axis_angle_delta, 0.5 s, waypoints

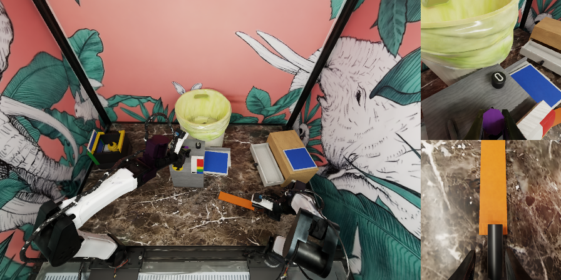R 194 -295 34, 27 50 -82, 94 -31 12, 35. L 361 46 249, 69 -54 -47, -62 -79 0, 21. Camera -122 -35 904, 63 -3 -77, -1 -100 3

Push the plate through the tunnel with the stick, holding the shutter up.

right position: 1.0 0.5 -1.2; rotation: -0.33 -0.67 -0.66 1.5; gripper: 3.4
left gripper: 0.0
